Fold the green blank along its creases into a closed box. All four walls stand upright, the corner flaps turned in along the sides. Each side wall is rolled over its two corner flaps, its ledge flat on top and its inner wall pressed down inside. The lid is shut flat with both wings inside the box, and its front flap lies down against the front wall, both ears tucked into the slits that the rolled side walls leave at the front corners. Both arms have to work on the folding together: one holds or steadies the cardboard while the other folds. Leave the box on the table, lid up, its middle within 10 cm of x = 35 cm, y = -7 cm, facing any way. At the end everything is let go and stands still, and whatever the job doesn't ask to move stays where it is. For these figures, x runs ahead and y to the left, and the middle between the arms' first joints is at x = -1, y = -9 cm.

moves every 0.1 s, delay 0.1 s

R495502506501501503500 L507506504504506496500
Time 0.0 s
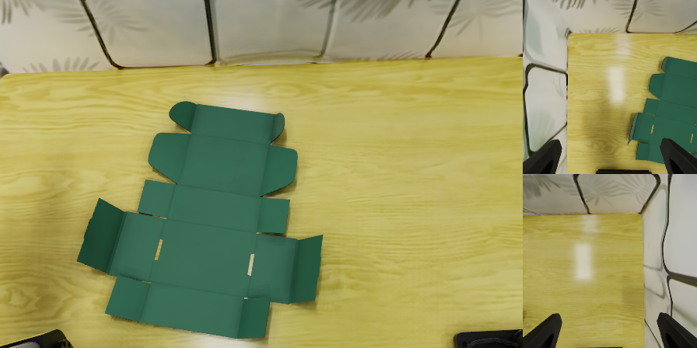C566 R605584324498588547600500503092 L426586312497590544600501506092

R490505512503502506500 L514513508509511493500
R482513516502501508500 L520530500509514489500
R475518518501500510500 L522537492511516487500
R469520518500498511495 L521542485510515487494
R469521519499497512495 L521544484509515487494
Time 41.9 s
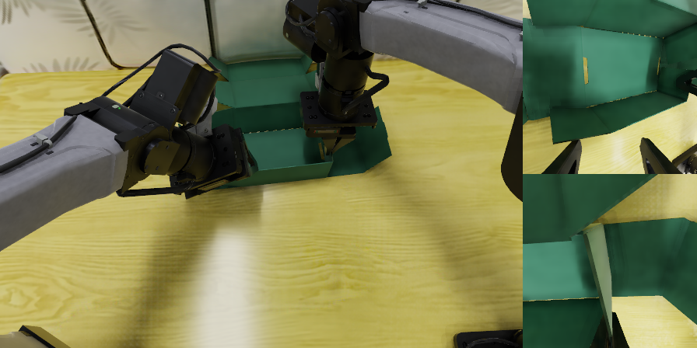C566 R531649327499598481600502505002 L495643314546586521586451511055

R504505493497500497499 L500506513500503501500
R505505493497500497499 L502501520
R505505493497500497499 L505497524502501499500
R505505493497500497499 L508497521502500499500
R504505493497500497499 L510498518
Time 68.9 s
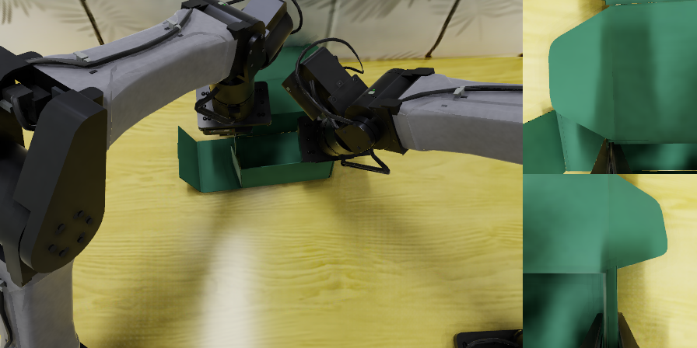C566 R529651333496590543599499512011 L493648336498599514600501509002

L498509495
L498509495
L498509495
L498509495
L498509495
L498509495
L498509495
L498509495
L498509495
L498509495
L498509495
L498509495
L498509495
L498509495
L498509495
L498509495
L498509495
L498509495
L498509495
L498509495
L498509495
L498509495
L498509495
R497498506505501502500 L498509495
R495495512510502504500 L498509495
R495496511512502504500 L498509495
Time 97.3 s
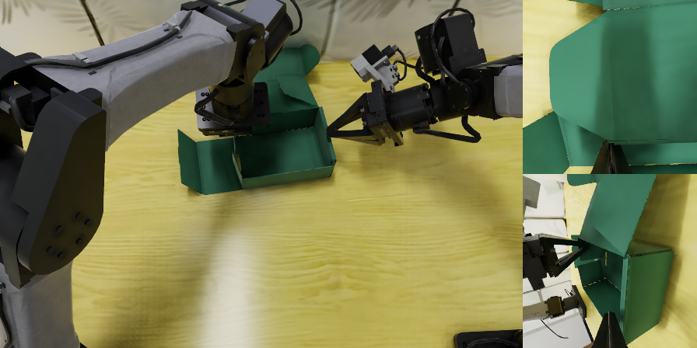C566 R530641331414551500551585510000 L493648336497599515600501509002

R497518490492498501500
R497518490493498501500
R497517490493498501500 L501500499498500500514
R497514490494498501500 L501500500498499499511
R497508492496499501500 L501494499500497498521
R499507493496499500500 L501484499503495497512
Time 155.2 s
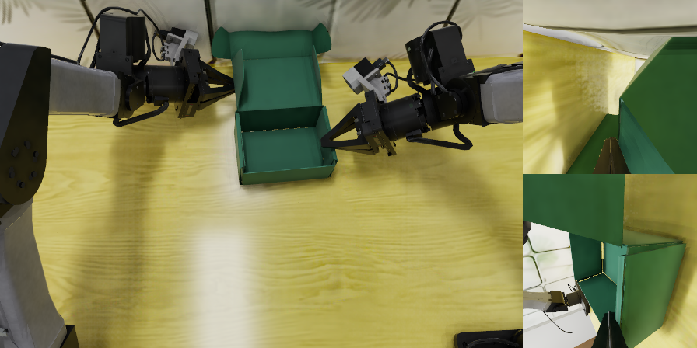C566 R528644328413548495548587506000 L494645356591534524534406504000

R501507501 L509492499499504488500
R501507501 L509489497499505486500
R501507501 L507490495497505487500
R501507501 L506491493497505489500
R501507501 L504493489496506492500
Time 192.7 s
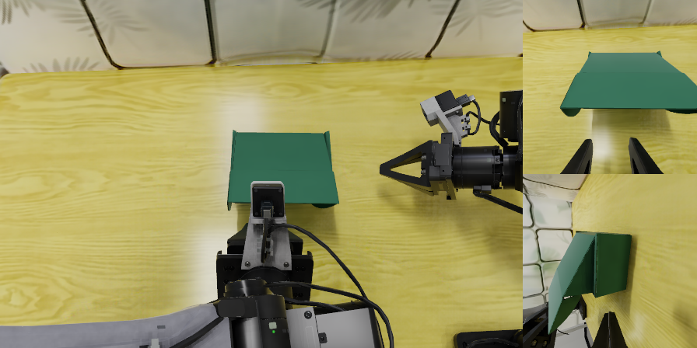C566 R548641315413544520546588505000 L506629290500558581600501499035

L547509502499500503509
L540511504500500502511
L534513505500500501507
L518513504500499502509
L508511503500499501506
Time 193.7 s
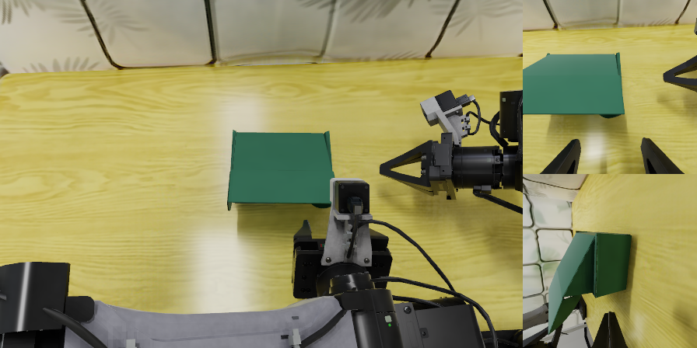C566 R548641315413544520546588505000 L525630291501558582600501499057

L501506501
L502502501
hold
hold
hold
hold
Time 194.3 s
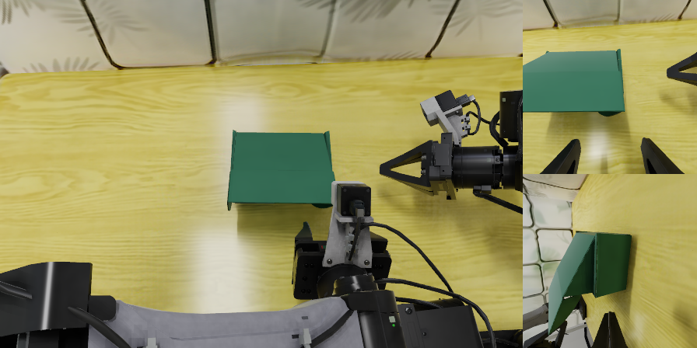C566 R548641315413544520546588505000 L525632291499558581600503499057

hold
hold
hold
hold
L504502503499501498500
L509503506499503497500
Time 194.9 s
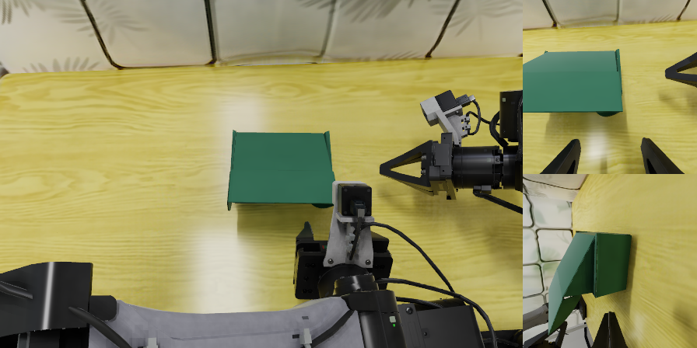C566 R548641315413544520546588505000 L526632291500558582600502499057

L508506512499503498500
L506509515
L501514516498502501500
L497518515498502503500
L493519511497501504500
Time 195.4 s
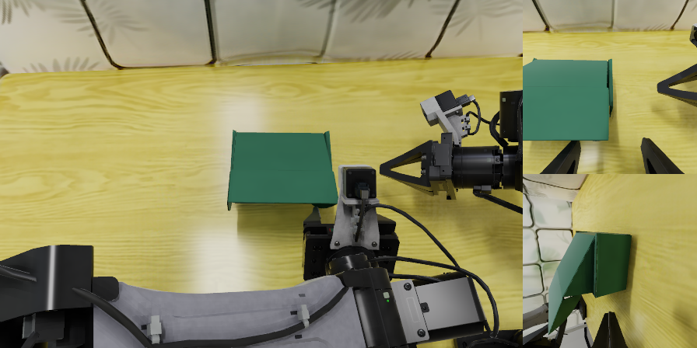C566 R548641315413544520546588505000 L529632297503556583600497499057

L490519508497501505500
L489517503496500505500
L487516499496500505500
L489514497496500504500
L490514497496501504500
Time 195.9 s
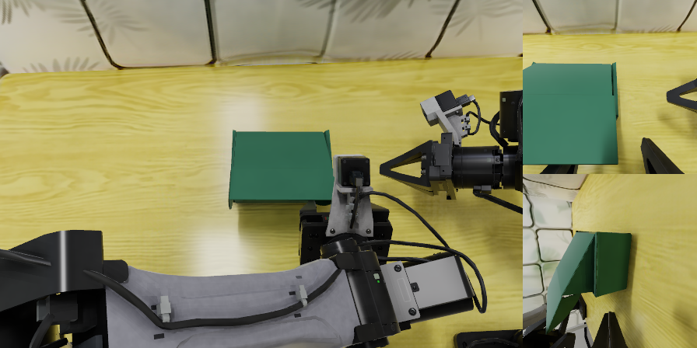C566 R548641315413544520546588505000 L528634300501556583600499500057

L492514496496501504500
L493514496496500504500
L494513497496500504492
L496512497496501504492
L498509497496501503485
L499507497496501502489
L500507497497500502483
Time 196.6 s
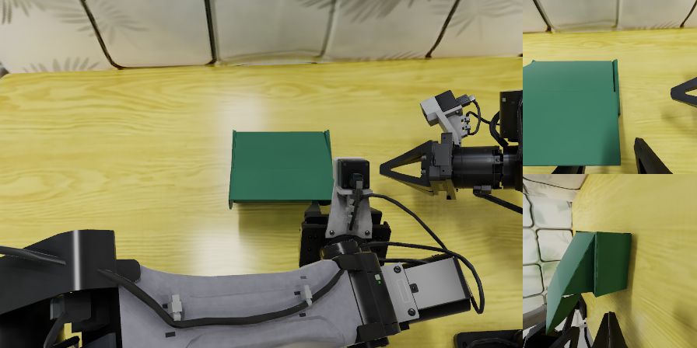C566 R548641315413544520546588505000 L528635300500556583600501500042

L501505497497500501488
L502505497497501501483
L500504497497501501489
L500504496497501501485
L500504496497501501490
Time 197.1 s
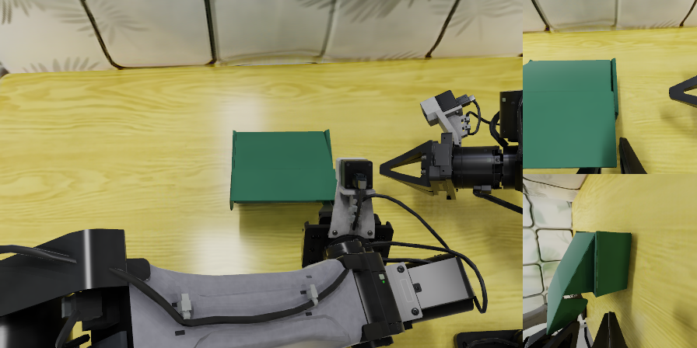C566 R548641315413544520546588505000 L528636301500556583600501500014

L500504497497501501488
L500504496497501501494
L500504496497501501500
L500504497497501501500
L499504497497501501500
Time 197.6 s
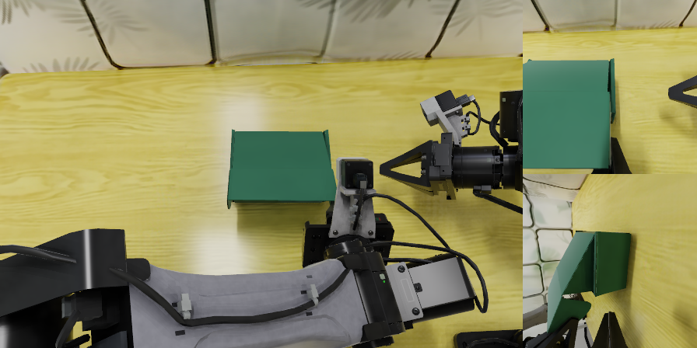C566 R548641315413544520546588505000 L529636300500556583600501500001

L499504497497500501499
L499503498
L499502499
hold
hold
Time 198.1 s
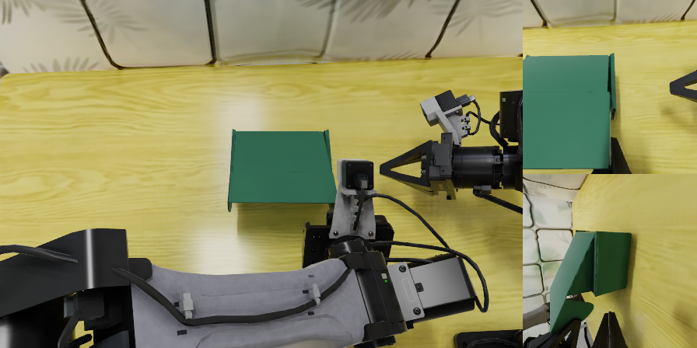C566 R548641315413544520546588505000 L529637300500559581600502499001

hold
hold
L503495504506498496499
L507491507511497492499
L507492508516496490499
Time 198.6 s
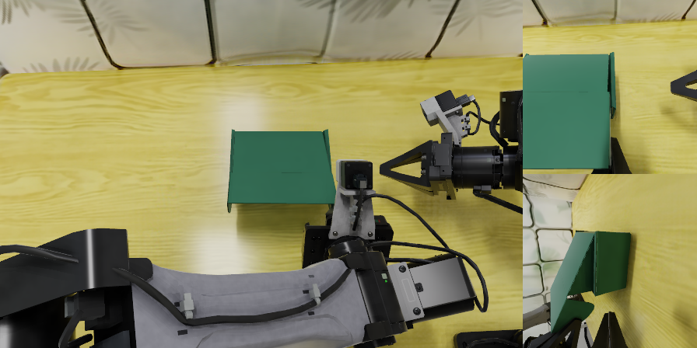C566 R548641315413544520546588505000 L529637300500559581600501500001

L506493508519496490499
L503498505519497493499
L501500504519498495499
L500500504519498497499
L500499504519499498499
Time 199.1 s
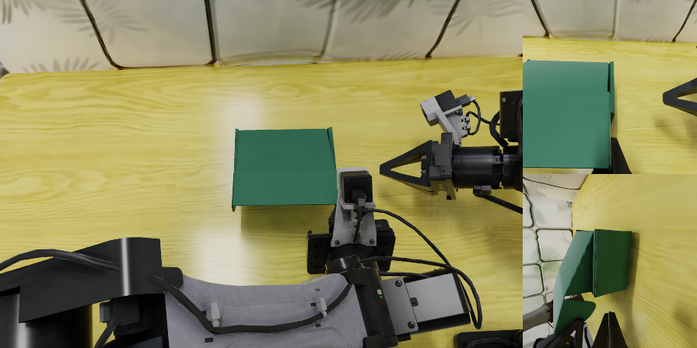C566 R548641315413544520546588505000 L531638301501546589600494502001

L500498504519499499499
L499497503519499499499
L498498503518499499499
L497499502518498499499
L495503500514499501499
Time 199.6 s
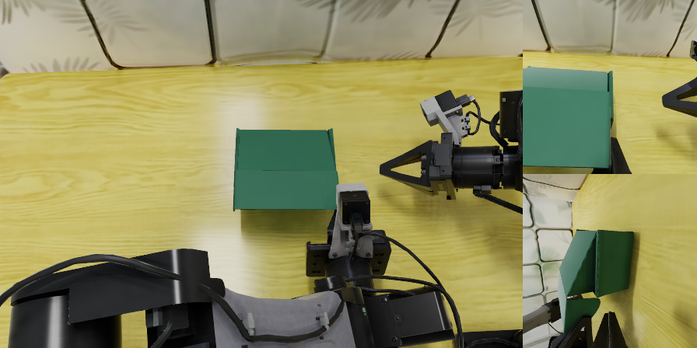C566 R548641315413544520546588505000 L531640302502530595600493500001

L493505499511499503499
L492505499506499503499
L491505499503499503499
L492503499502499503499
L492503499502500503499
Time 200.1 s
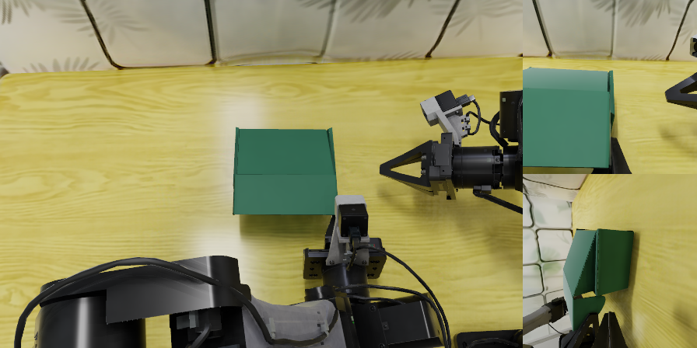C566 R548641315413544520546588505000 L531643302502523597600495500001

L492503499502500503499
L492503499502499503499
L493502499502499502499
L493502499502499502499
L493502499502500502499
L495500499
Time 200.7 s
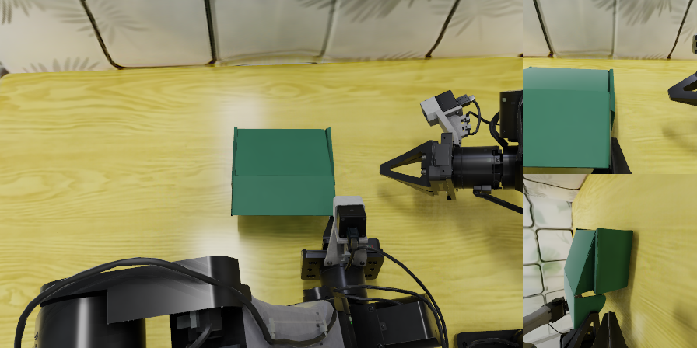C566 R548641315413544520546588505000 L529644302501524597600496500001

L498498500
L502496500
L502496500
L501497500
L501498500
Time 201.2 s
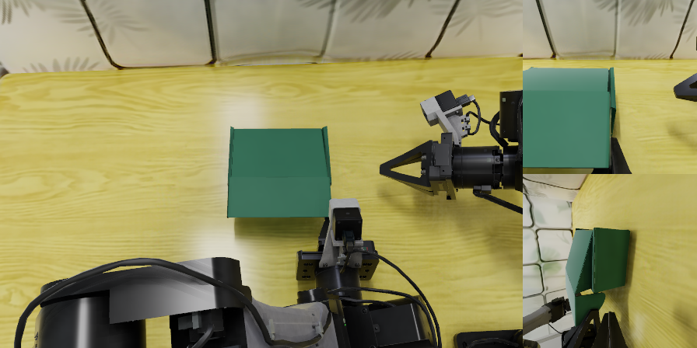C566 R548641315413544520546588505000 L528644302501522598600498500001

hold
hold
hold
L502499500500500498499
L503499500500500495499
L503500500500500495499
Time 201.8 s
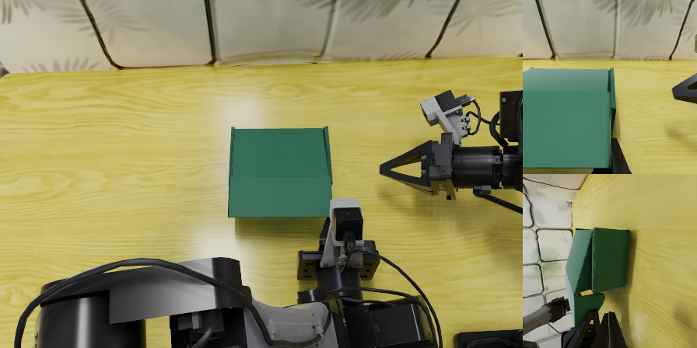C566 R548641315413544520546588505000 L529644302501522598600497500001

L502501500500500496499
L501502500
L500502500500500500499
L500502500
L500503500
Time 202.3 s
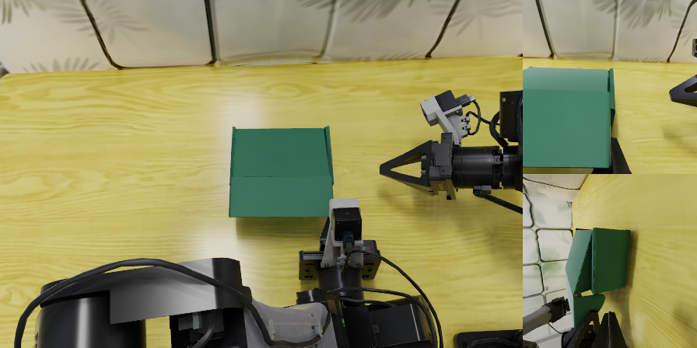C566 R548641315413544520546588505000 L529644302502521598600494499001

L500503500
L500502500
L499502500
L499502500
L499502500
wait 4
R493491505500499506500
R486483510499497512500
R479479516498495518500
R474476520497493521500
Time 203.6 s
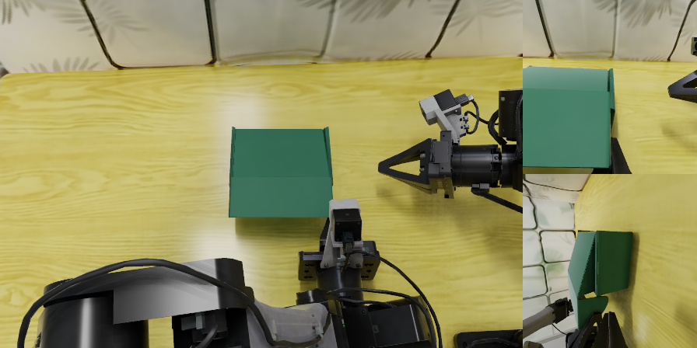C566 R547641316411541520543590503000 L529644302502521598600495499001

R472476522498492520500
R472478523498492518500
R473485523499495512500
R474493522500498507500
R477496515501499504500
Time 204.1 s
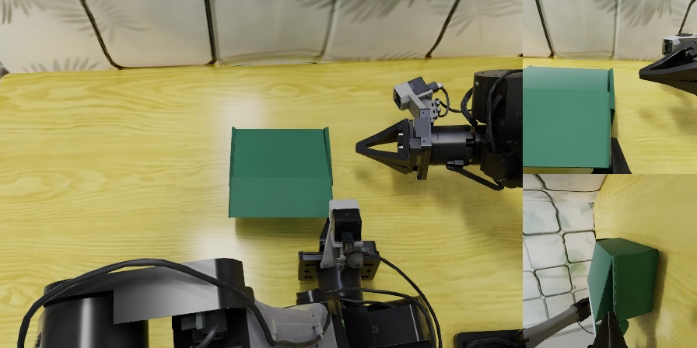C566 R539640324404527512527596497000 L529644302502521598600495499001

R480499510501499502500
R487499506502499501500
R492498504502498500500
R495497505
R496497505
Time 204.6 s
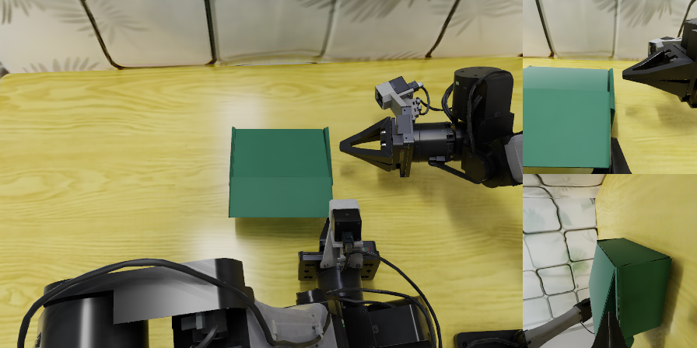C566 R534640325404525509525597496000 L529644302502521598600495499001

R496499503
R496500502
R496500502
R497500502
R497500502
R498501501
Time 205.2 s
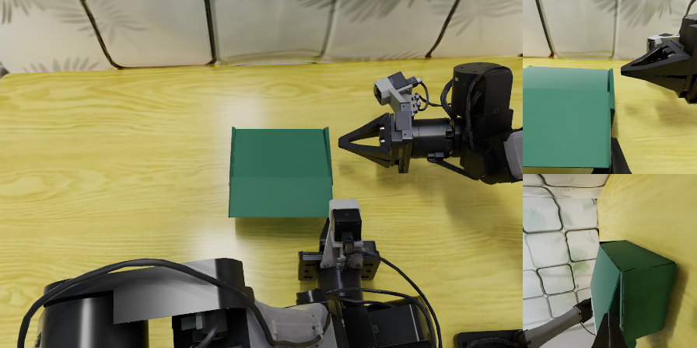C566 R533640326403524509524597497000 L529644302502521598600495499001

R499502500
hold
hold
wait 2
R498499504501502500500
R496498507501503500500
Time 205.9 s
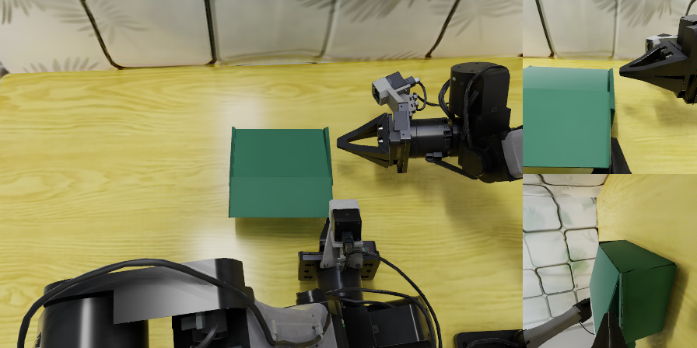C566 R533640326404525509525597497000 L529644302502521598600495499001

R492497506502503501500
R490496506503502502500
R491498504503501502500
R494501503503500502500
R497502502
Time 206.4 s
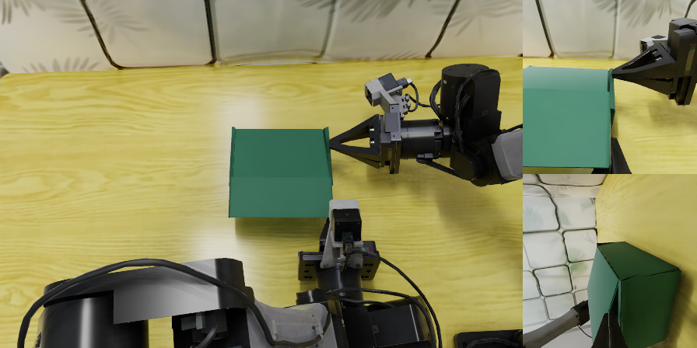C566 R530641326404525509525597498000 L529644302502521598600495499001

R499503501501500501500
R500501500
R500500500500501501500
hold
hold
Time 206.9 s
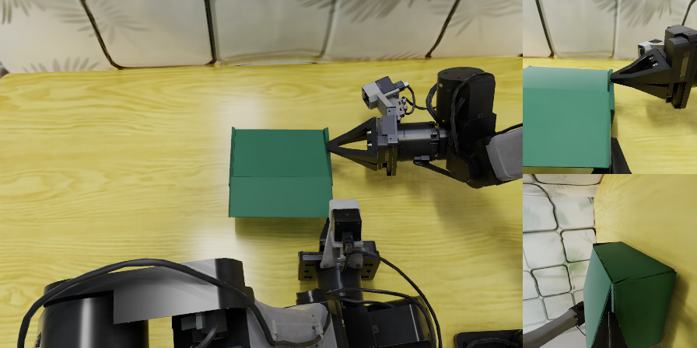C566 R530643326404526509525597497000 L529644302502521598600495499001

hold
hold
hold
hold
R501502498
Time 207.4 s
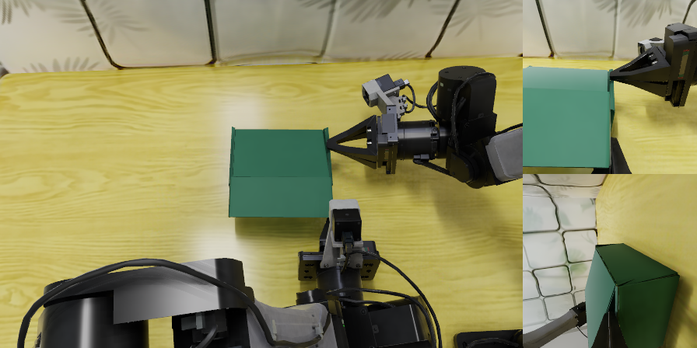C566 R529642326403524509524597498000 L529644302502521598600495499001

R501503497
R501503498
R500502499
hold
hold
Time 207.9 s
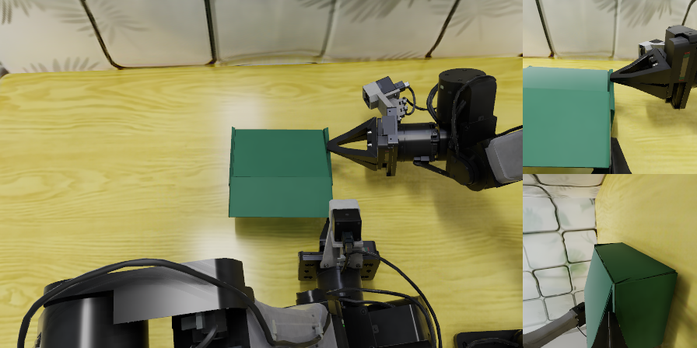C566 R530643326404525510524597498000 L529644302502521598600495499001

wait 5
R500500501501500500500
R500501500 L502498500501500499499
R500502500 L503496501
R500502500 L504493502504499497499
R500503499499499500500 L506491502506499496499
R501503499 L506491503508499495499
R501503499 L506494503508499496499
R501503499 L506495503508499496499
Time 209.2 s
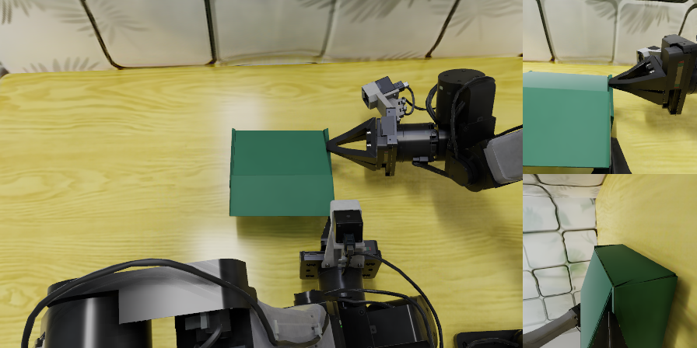C566 R529643326403524510524597498000 L529643302501517599600494500001

R501502499 L506495503508499496499
R501502499 L505495503508500495499
R501502499 L504494503508500495499
R501502499 L503495503507500495499
R501502499 L502496503507500496499
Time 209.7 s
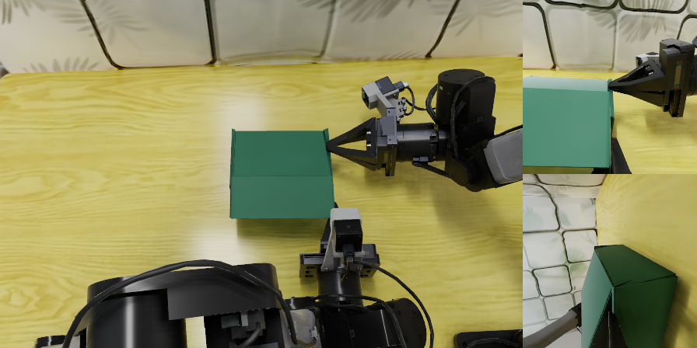C566 R529643326403524509524597499000 L529644302501508600600495500001

R501502499 L502501502505501497499
R501502499 L501505502503501499499
R501502499 L501506501501502499499
R500502499 L501507501500502500499
R500502499 L501505501
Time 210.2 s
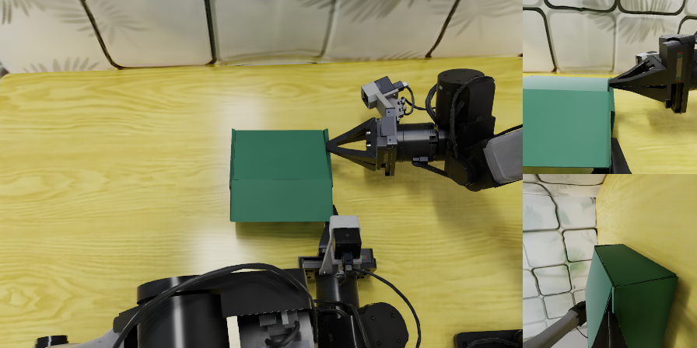C566 R529643326403524509524597499000 L529646302501503600600497499001

R500502499 L501504501
R501502499 L502503501
R501502499 L502503502
L502502502
L502502501
L502502501
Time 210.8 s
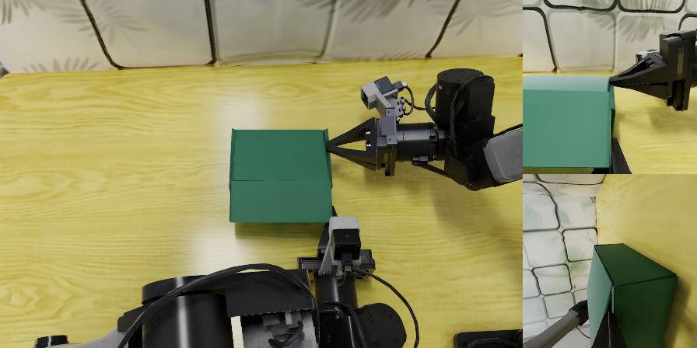C566 R529643326403524509524597499000 L529647302501503600600497499001

L502502501
L502501501
L502501501
L502501501
L502501501
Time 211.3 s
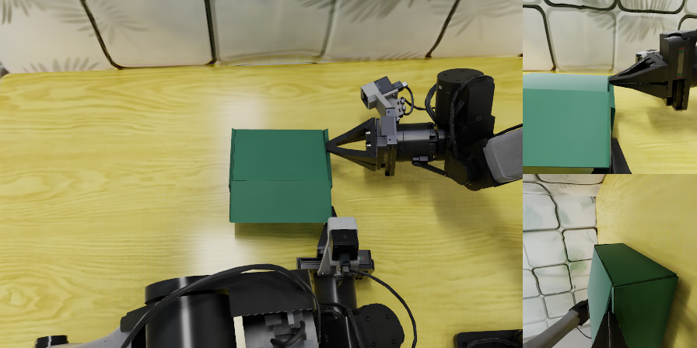C566 R529643326403524508524597499000 L529647302501503600600496499001

L502500501
hold
hold
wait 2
L498506500499499502514
L495512500498499504513
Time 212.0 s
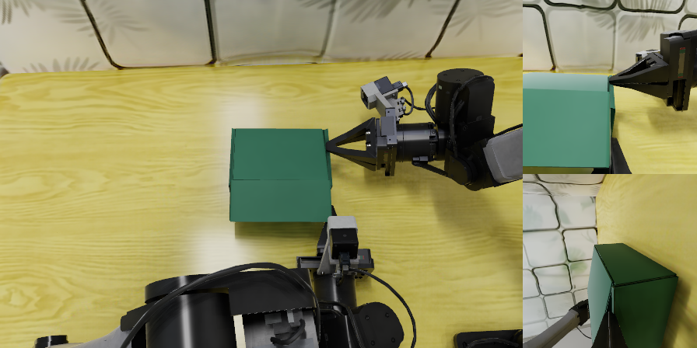C566 R529643326403524508524597499000 L529648303502504600600496498002

L490515495495498502524
L486515491494497499515
L486507483491497497507
L487499478489498497500
L486495471485497501500
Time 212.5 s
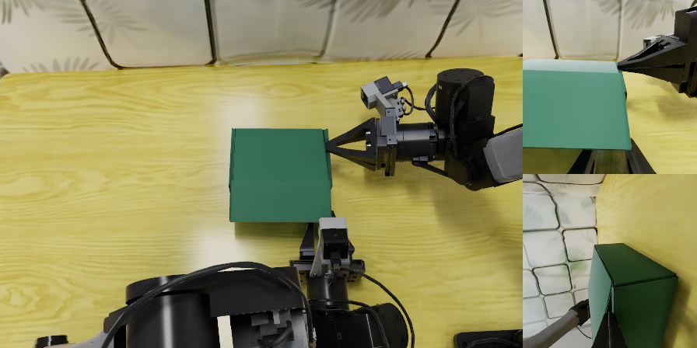C566 R529643326403524508524597499000 L526652302500510599600497500027

L483492467482496504500
L483484467479497508500
L482476467477497511500
L482464471477498512500
L484456476479500512500
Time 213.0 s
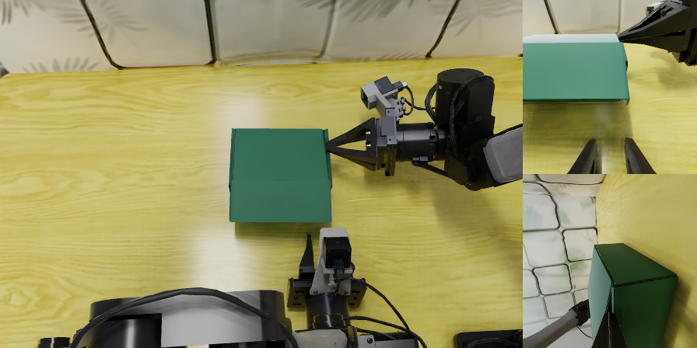C566 R529643326403524508524597499000 L525654293499532595600503500027

L487456486481502509500
L492460492483504507500
L499461505485505502488
L505459518486505498488
L504461531490504496487
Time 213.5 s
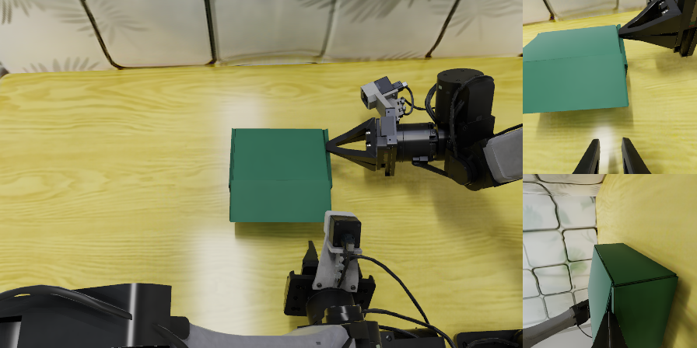C566 R529643326403524508524597499000 L523644289499556583600508496019

L506464535493504494493
L505471537495503494494
L505475538496502494500
L504475535499500493494
L504472531502498492500
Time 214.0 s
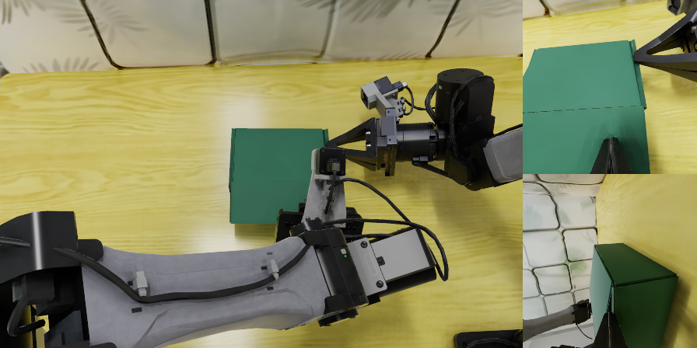C566 R529643326403524508524597499000 L520641304498567574600508496001

L506472520505497491500
L508473514507496490500
L510478509508497491500
L509483507507498491500
L507488506507498493500
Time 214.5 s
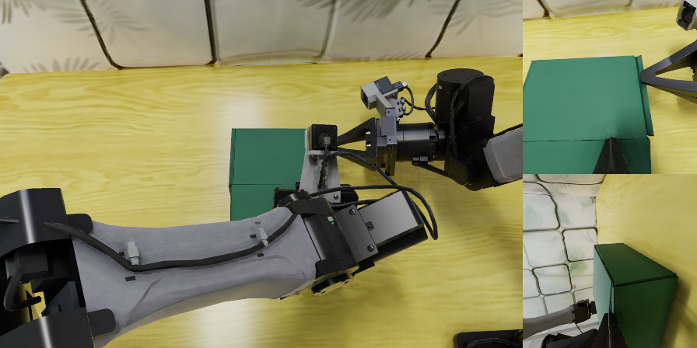C566 R529643326403524508524597499000 L520640309499568573600504498000

L505494505506498494500
L501499504505497497500
L499503503505497498500
L498505502504497500500
L495506501503498501500
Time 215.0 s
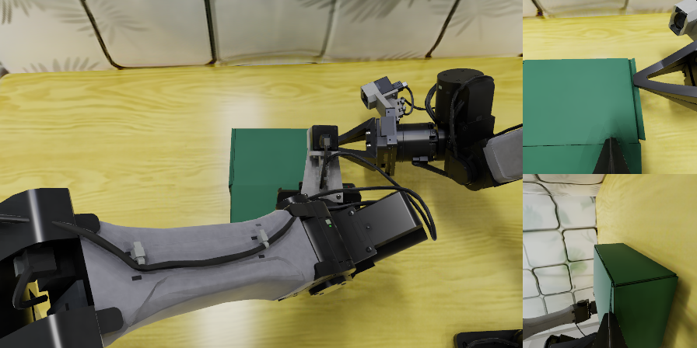C566 R529643326403524508524597499000 L521641310501567574600500498000

L495501501503498501500
L495498501503498501500
L495498501503498501500
L495498501503498501500
L495498501503498501500
L495498501503498501500
L495498500503498501500
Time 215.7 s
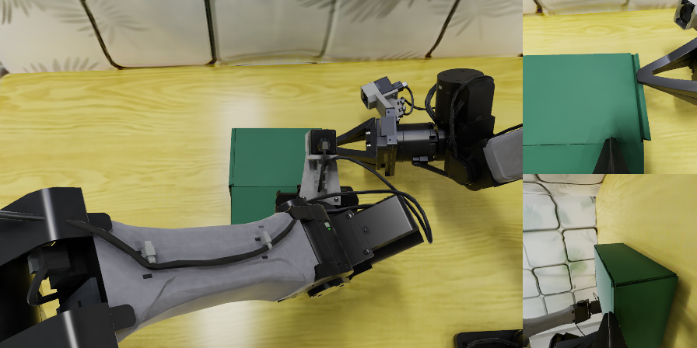C566 R529643326403524508524597499000 L521643310501567574600501498000

L495498500503498501500
L495498500502498501500
L495498500502498502500
L496498500
L497498500
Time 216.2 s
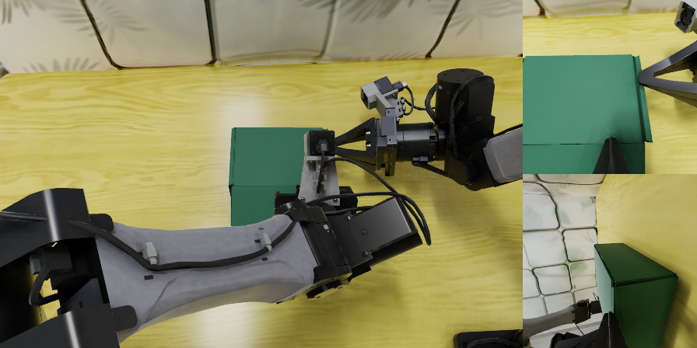C566 R529643326403524508524597499000 L521643310500565576600501499000

L498498501
L499498500
hold
L501498500
L502498501
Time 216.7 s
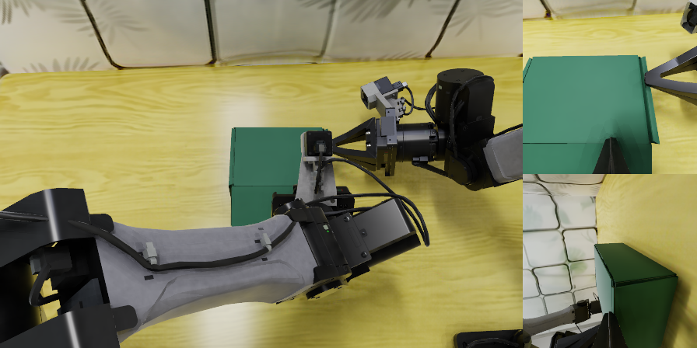C566 R529643326403524508524597499000 L519643310498565576600503500000

L502498501
L502498501
L502498501
L502498501
L503498500
L503498500
L502498501
L502498501
L502498501
L503498500
L498495497500498500500
L493492494500496500500
L494493487500496499500
L497493481501497497500
L503497478502499495500
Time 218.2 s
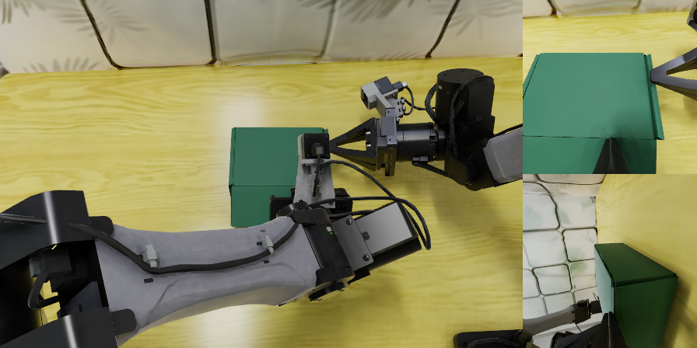C566 R529643326403524508524597499000 L518643308496565576600503503000

L504500479502499494500
L501504483501500496500
L497508486501501498500
L496508494501501500500
L497506500503502500500
